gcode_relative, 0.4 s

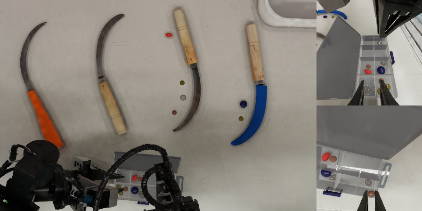R 121 -48 41, 24 -1 -97, 20 -98 5, 9. L 156 63 33, -6 -88 -47, -100 8 -3, 24. Camera 277 0 676, 7 -3 -100, 0 -100 4

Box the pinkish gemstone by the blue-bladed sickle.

T1 G91 G1 X-0.2 Y0.1 Z-3.3 A0.0 B-0.3 C-0.2 S4.2
T2 G91 G1 X0.0 Y0.0 Z0.0 A0.0 B0.0 C0.0 S23.9
